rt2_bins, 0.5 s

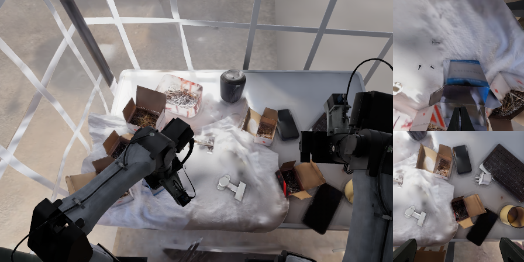R 272 -301 303, 45 -2 -89, -2 -100 1, 92. L 248 99 136, 7 10 -99, -64 76 3, 4. Camera -6 -19 903, 47 2 -88, 2 -100 -2

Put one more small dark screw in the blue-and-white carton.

0 128 128 128 128 128 128 0 127 135 128 128 128 120 255
